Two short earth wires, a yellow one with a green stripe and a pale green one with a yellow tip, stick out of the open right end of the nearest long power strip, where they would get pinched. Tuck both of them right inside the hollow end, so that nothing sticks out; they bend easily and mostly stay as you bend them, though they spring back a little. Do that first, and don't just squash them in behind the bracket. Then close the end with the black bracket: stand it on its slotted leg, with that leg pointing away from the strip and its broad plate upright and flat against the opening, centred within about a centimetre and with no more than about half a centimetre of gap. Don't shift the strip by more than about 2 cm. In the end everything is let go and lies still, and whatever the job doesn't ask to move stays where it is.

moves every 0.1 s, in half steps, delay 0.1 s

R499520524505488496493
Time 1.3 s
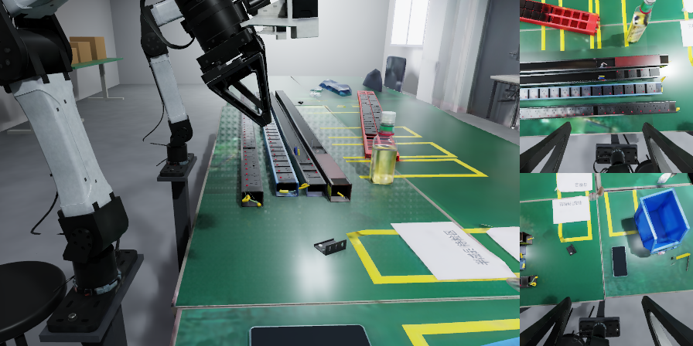C521 R501524363549587500497501400095 L503526541546589500498501400095

R498540546507476491493
R499542554508472488500
R507534568510464481493
R518530573512460476493
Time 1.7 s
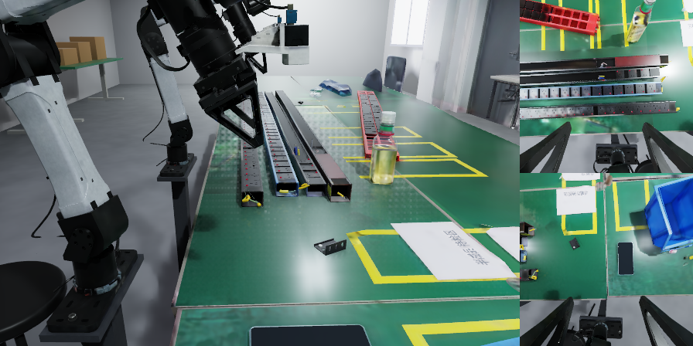C521 R499532368547588506504504400087 L503526541546589500498501400095

R516530569513462478500
R517532571512460476493
R519530576513458473493
R515528571512460476500
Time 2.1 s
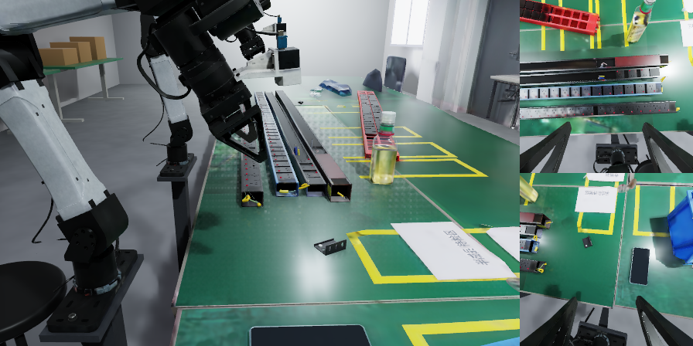C521 R498540377550584519521509403077 L503526541546589500498501400095

R516526573514460475492
R516528575515458473492
R513526572514460475500
R512528575514460475493
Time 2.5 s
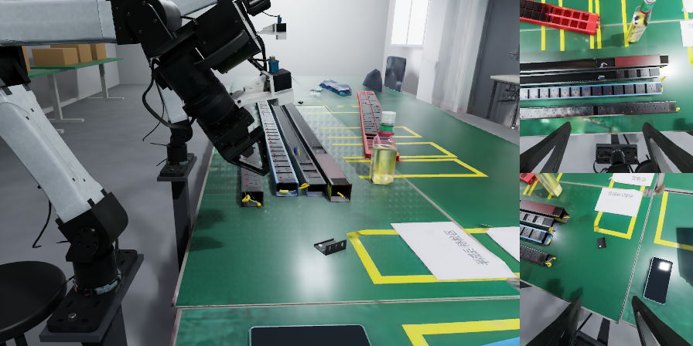C521 R498549387551580532538513408068 L503526541546589500498501400095

R513526578515458473493
R511524573516460475500
R510524575516460475493
R513522578517458472493
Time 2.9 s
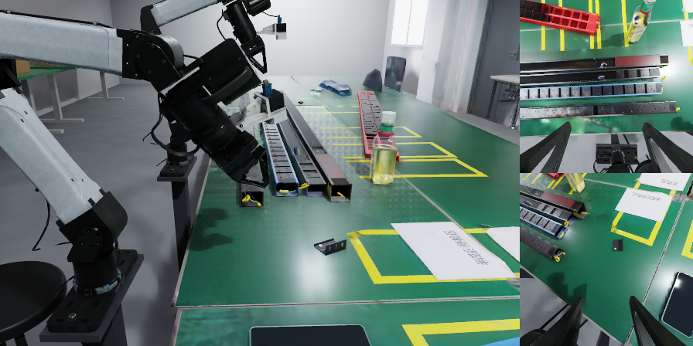C521 R498557396549575545554515417061 L503526541546589500498501400095

R509520574516460475500
R507524574516460475493
R509528578518458474493
R507526574517460476500
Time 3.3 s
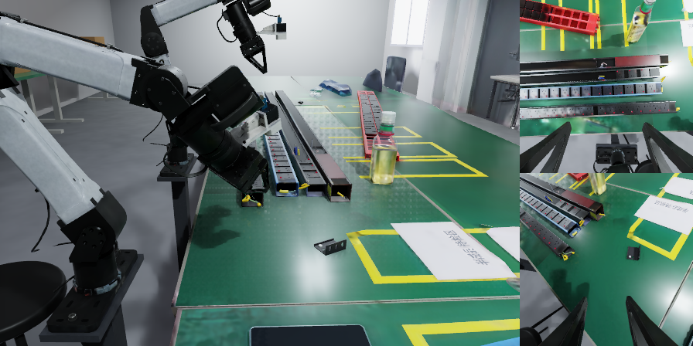C521 R498565406545568558568516428051 L503526541546589500498501400095

R506528575518460476492
R509524578519458471492
R505520573518460474500
R504522576518458474493
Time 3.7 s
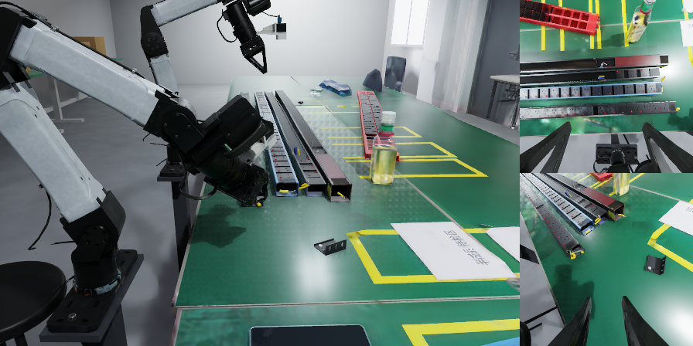C521 R497574415537563569580516442042 L503526541546589500498501400095

R505520580521458470493
R503520574520460473500
R499524575520460473493
R502520577521458470493
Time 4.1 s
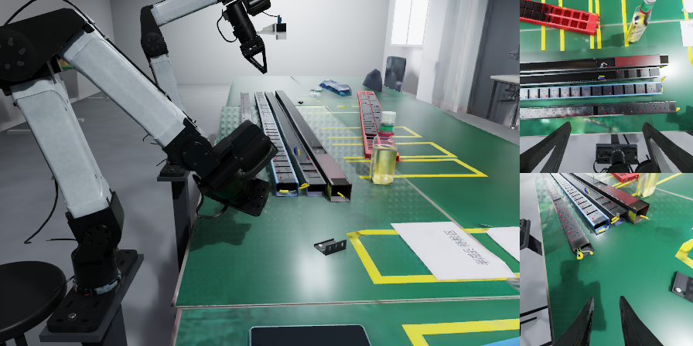C521 R497582425528557577589514458034 L503526541546589500498501400095

R500518571521460472500
R496520572522458474493
R495514571521460472493
R495512569520460475500
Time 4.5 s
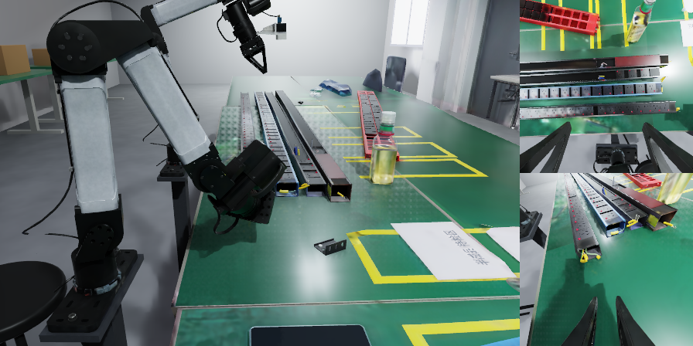C521 R497590434517551584596511474025 L503526541546589500498501400095

R500496556518470476500
R509484550517478478500
R505484547514486482500
R502490544510488487500
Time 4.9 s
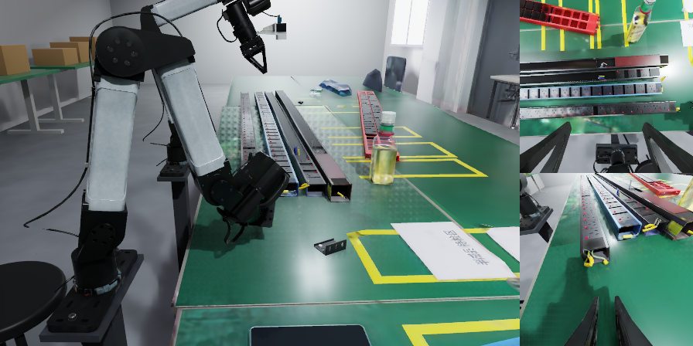C521 R496594441511546588599505485023 L503526541546589500498501400095

R500494539510492492500
R504496533507494495500
R507496529507496495500
R509498529505498496500
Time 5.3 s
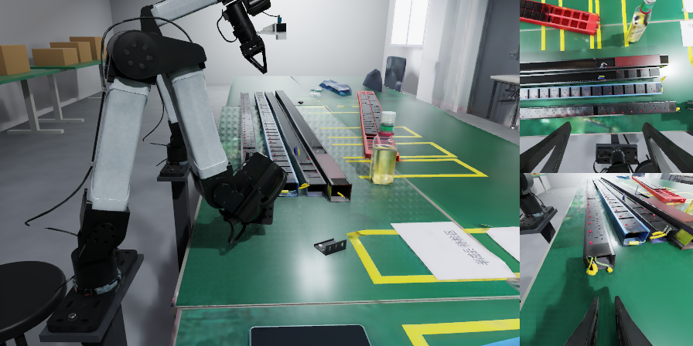C521 R496595445508543590599503489023 L503526541546589500498501400095

R506500528
R506500526
R506498521
R508494516
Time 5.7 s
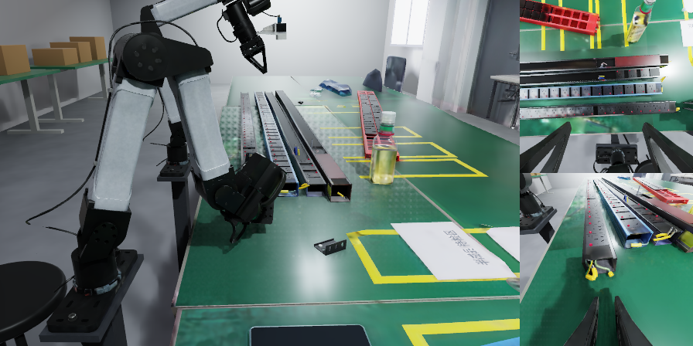C521 R496596448508543590599502490023 L503526541546589500498501400095

R507494512
R504494511
R504494511
R504496509
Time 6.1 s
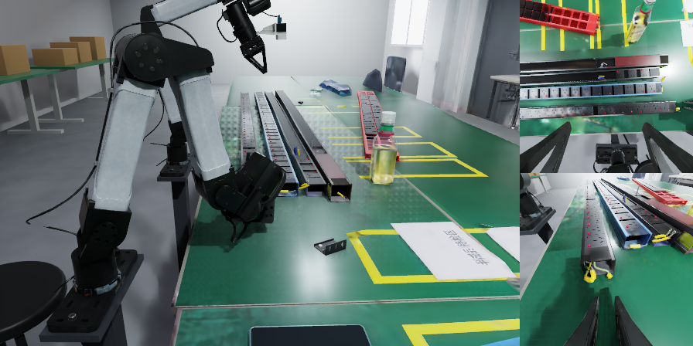C521 R496596448509543590599502489023 L503526541546589500498501400095

R504496509
R500498506
R499498503
hold
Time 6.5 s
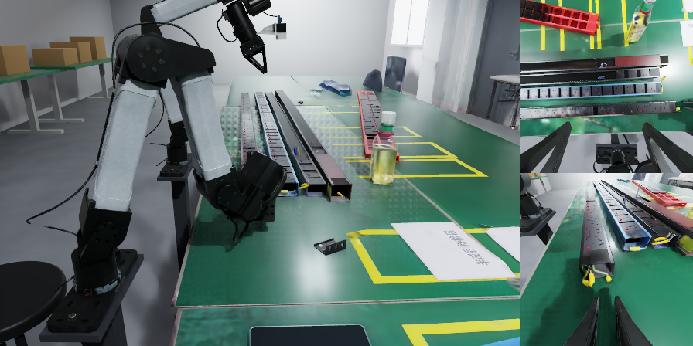C521 R497595449509542590599501490023 L503526541546589500498501400095

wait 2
R501504514
R502508527500496500500
R502512533
R505508524
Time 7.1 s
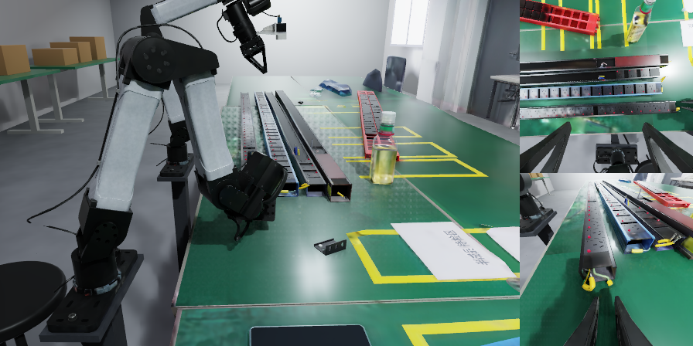C521 R497596452507541591600501492023 L503526541546589500498501400095

R507506517
R506506515500502500500
R507508517
R505508517500500500500
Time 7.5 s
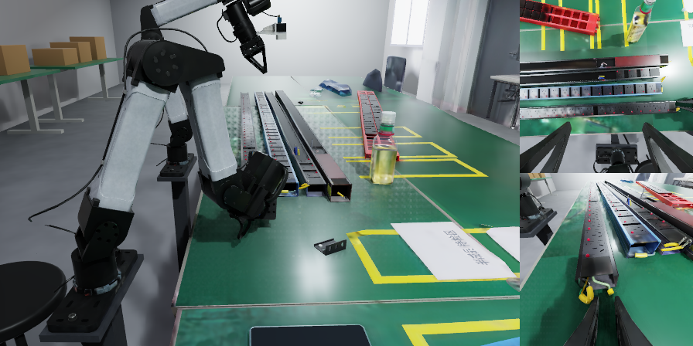C521 R497597455506541591600502493023 L503526541546589500498501400095

R507506517
R505506517
R504504511
R502504506
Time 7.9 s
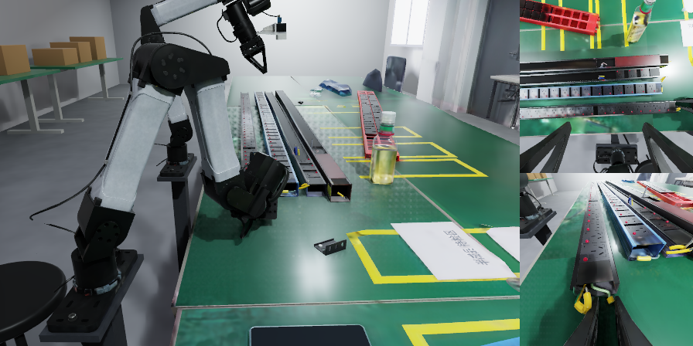C521 R497598458505541591600502494023 L503526541546589500498501400095

R504502500
R504502500
hold
hold
hold
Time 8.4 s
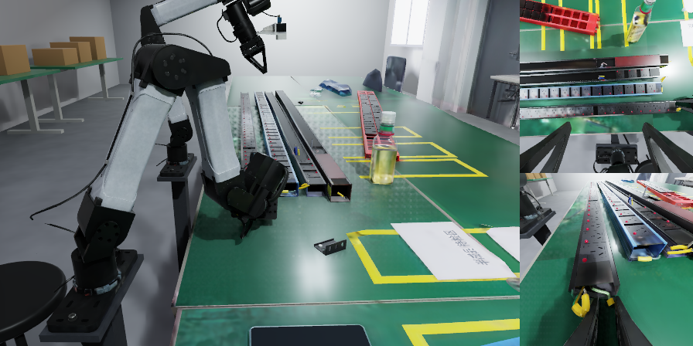C521 R498598459505541591600502493023 L503526541546589500498501400095

R501500502499500498477
R501500502499500498477
R500500500500498500492
R498500501500498500491
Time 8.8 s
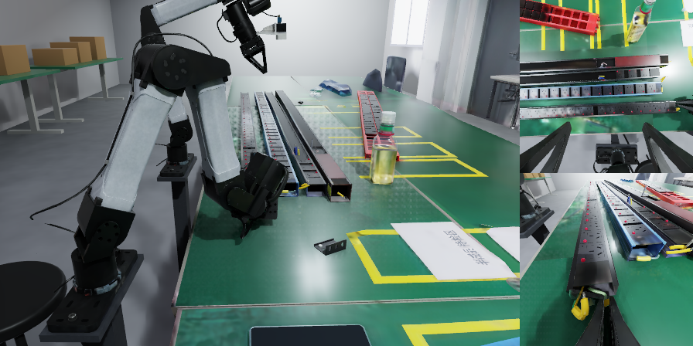C521 R498598459506541591600501493009 L503526541546589500498501400095

R498500501500498500491
R496498506
R495496510
R493492516503498501491
R493492516
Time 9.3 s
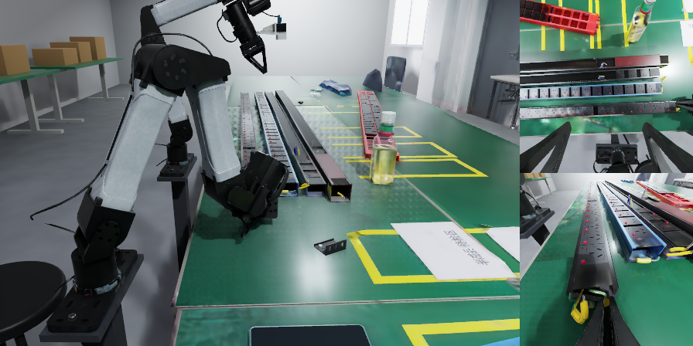C521 R498598460506541591600501493009 L503526541546589500498501400095

R495494510
R497494508
R496494506
R498494505
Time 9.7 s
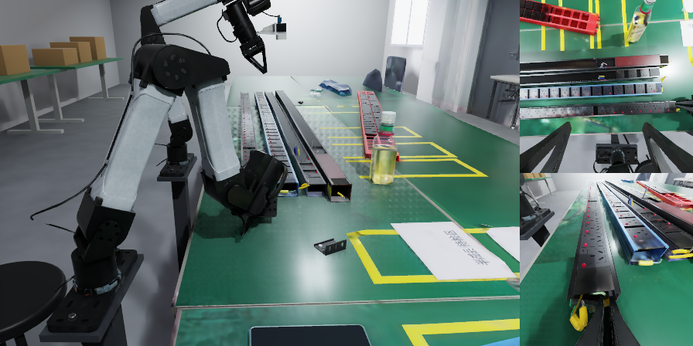C521 R498598461506541591600501493009 L503526541546589500498501400095

R497496503
R499496503
hold
hold
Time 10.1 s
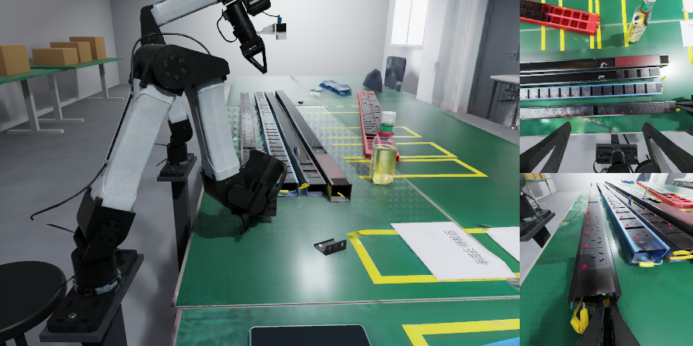C521 R497597461506541591600502493009 L503526541546589500498501400095

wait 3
R497500508504500499491
R497500514
R496502519
R497502514
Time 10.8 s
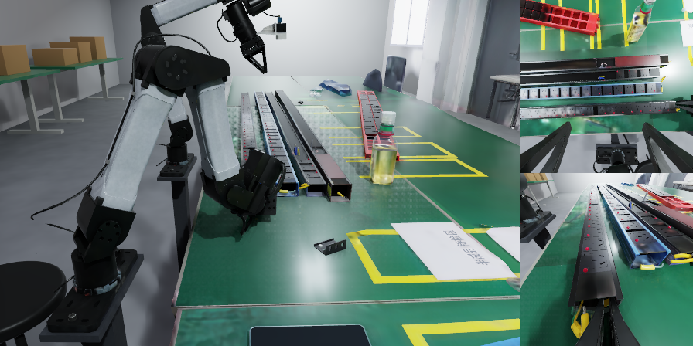C521 R497597462505539592600501494009 L503526541546589500498501400095

R499506513502502499491
R501508514
R502512516
R501510514500502500491
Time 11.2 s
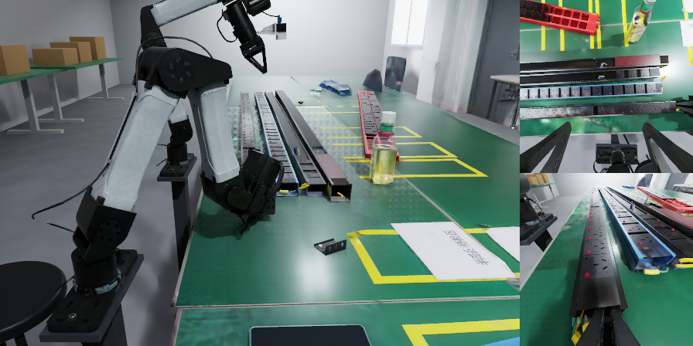C521 R497597464505537593600501494009 L503526541546589500498501400095

R502508510
R501504508
R502502506
R501502504
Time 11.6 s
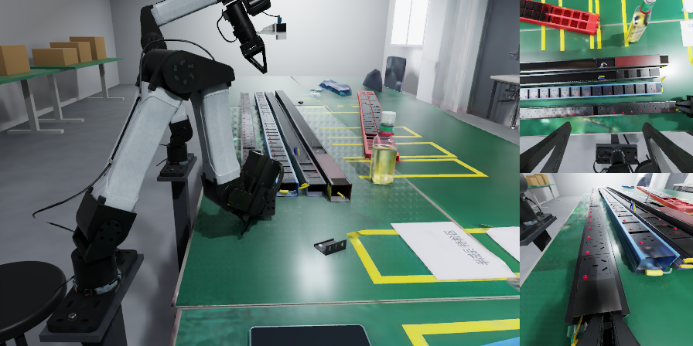C521 R497598465505537593600502494009 L503526541546589500498501400095

R500502504
R501502504
R501502504
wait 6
R501500502500502500514
hold
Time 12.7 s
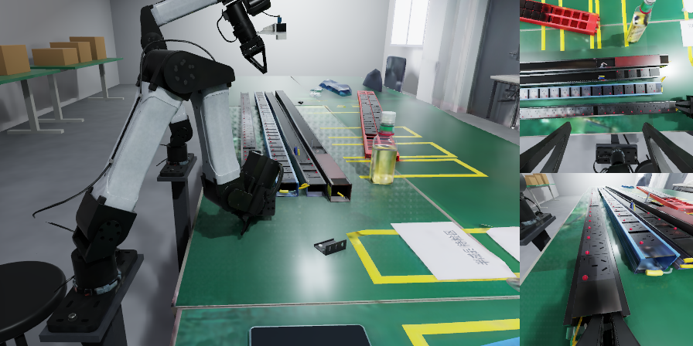C521 R497598465505537593600502494010 L503526541546589500498501400095

hold
R505498502499502498492
R505498502499502498492
R507498502499502498495
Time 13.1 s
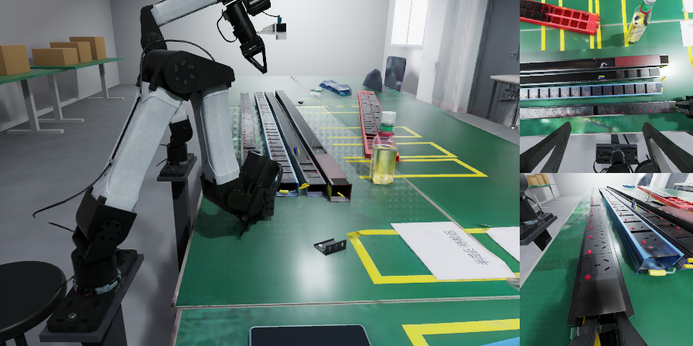C521 R496599466504538593600502495015 L503526541546589500498501400095

R509496501
R509496501
R508496499
R508492471
R507486441
R496474418491504499508
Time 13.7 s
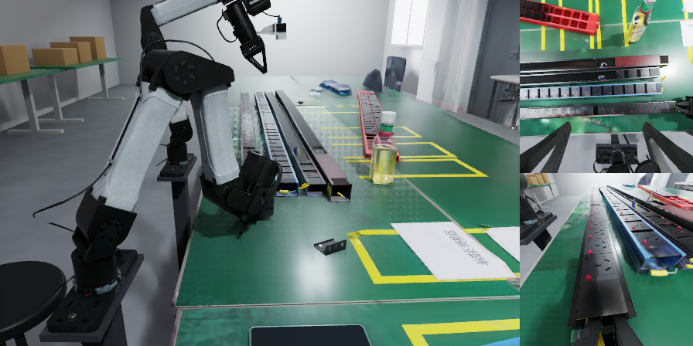C521 R496599466505538593600502494013 L503526541546589500498501400095

R476466400481504501508
R460470404476502505505
R444492417469504510500
R430518431463506516500
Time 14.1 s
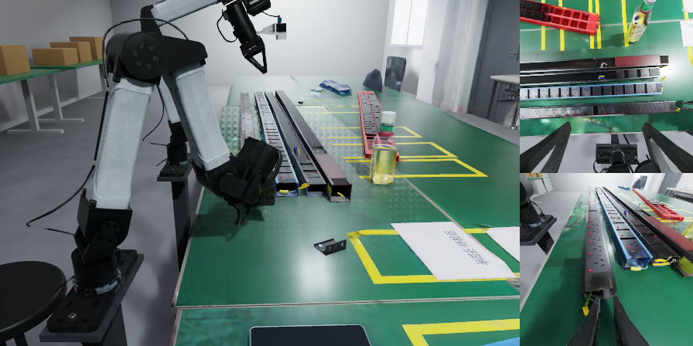C521 R497588456511540591599495491020 L503526541546589500498501400095

R426532437463508521500
R430534446467506519500
R440534450470506516500
R449540462470504516500
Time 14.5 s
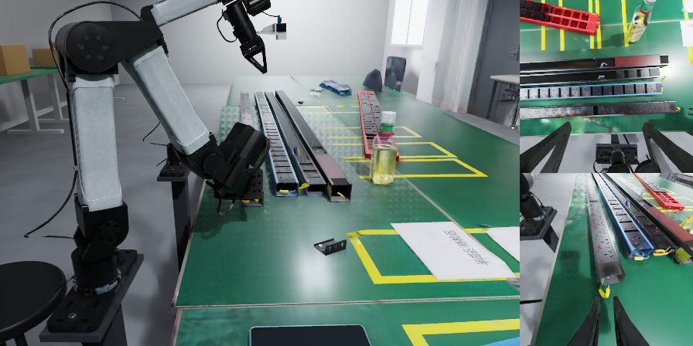C521 R490586451513551585599496487020 L503526541546589500498501400095

R457542472472504515500
R462542478473502515500
R470534484476502511500
R476524488479504508500
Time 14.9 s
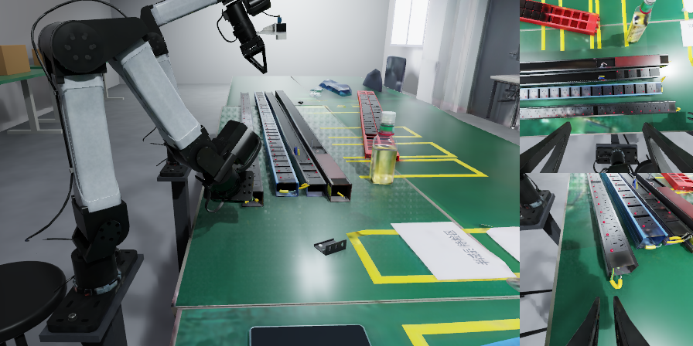C521 R485589450512560579599498487020 L503526541546589500498501400095

R480518493479504508500
R482516488484504508500
R489512483488504509500
R489514478493504509500
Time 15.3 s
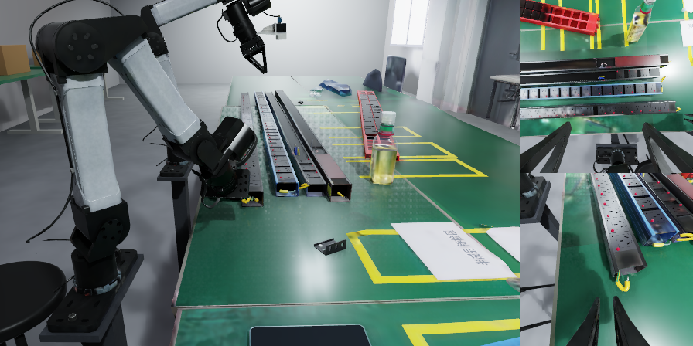C521 R484591451512566574599498486020 L503526541546589500498501400095

R488512479495502508500
R488510481497502508500
R488510481497500508500
R489508483496500506500
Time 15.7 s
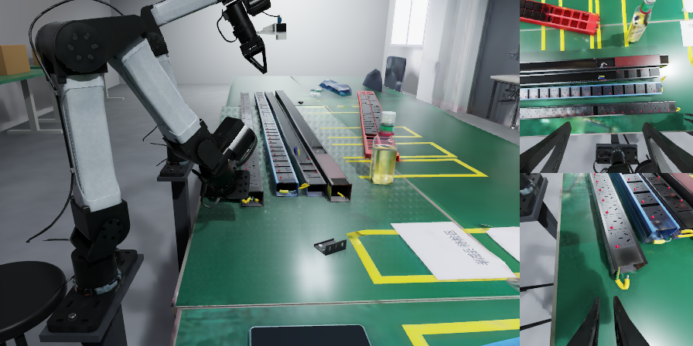C521 R483591451512567573599498485020 L503526541546589500498501400095

R488508485498500505500
R489506489
R493508492
R496504495
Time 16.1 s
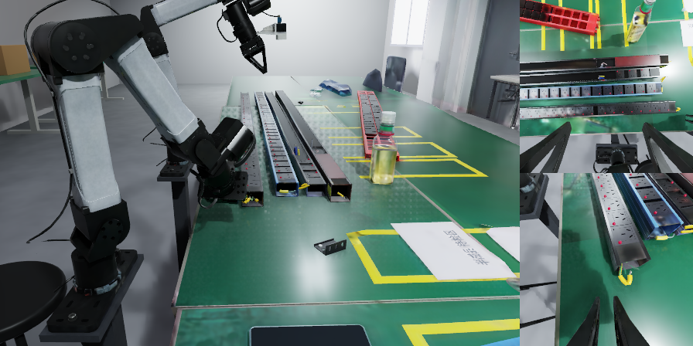C521 R482592449511568572599500485020 L503526541546589500498501400095

hold
hold
hold
hold
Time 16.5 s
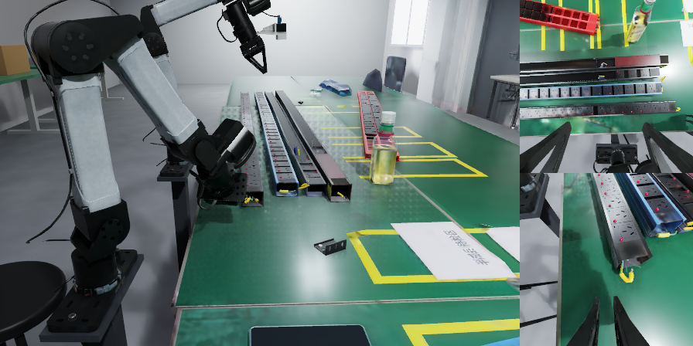C521 R482592449510569572599501485020 L503526541546589500498501400095

hold
hold
R516502498512498498507
R528502495525496497507
R527502498524494495500
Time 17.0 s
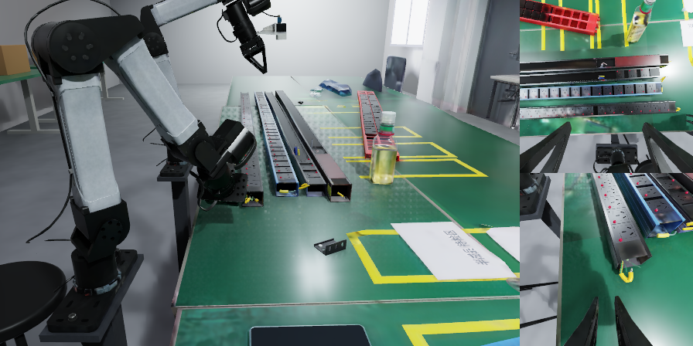C521 R483592448510567574599502485025 L503526541546589500498501400095

R524500506528492494500
R523490515531488490500
R524492512531488490500
R521492509524492491500
